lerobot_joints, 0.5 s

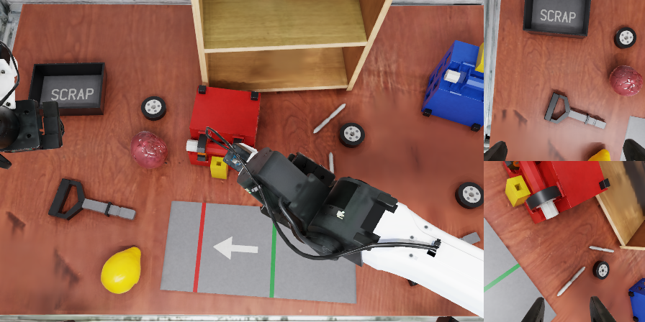R joints 55 87 70 -46 28 -11, 269 -54 182, 61 7 -79, 69 -53 49, 38. L joints 7 83 87 -72 0 0, 316 343 243, 36 5 -93, 12 -99 0, 94. Camera 22 22 855, 37 0 -93, 0 -100 0
{"right_j1.pos": 55.3, "right_j2.pos": 86.9, "right_j3.pos": 70.2, "right_j4.pos": -46.2, "right_j5.pos": 27.9, "right_j6.pos": -10.7, "right_grip.pos": 40, "left_j1.pos": 7.3, "left_j2.pos": 82.9, "left_j3.pos": 86.9, "left_j4.pos": -72.2, "left_j5.pos": -0.1, "left_j6.pos": -0.1, "left_grip.pos": 100}

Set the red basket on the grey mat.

{"right_j1.pos": 58.5, "right_j2.pos": 98.5, "right_j3.pos": 70.6, "right_j4.pos": -29.8, "right_j5.pos": 32.4, "right_j6.pos": -26.4, "right_grip.pos": 40, "left_j1.pos": 7.3, "left_j2.pos": 82.9, "left_j3.pos": 86.9, "left_j4.pos": -72.1, "left_j5.pos": -0.1, "left_j6.pos": -0.1, "left_grip.pos": 100}
